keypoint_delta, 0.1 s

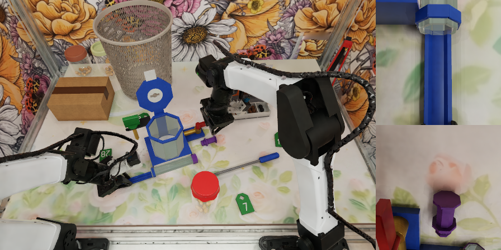R 56 642 473, -14 99 -1, 40 5 -92, 36. L -209 706 322, 50 85 18, 33 0 -94, 20. Camera 721, -3 80 60, 100 3 0

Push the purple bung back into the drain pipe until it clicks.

R498501496506502487504498496 L500500500498500504501500496
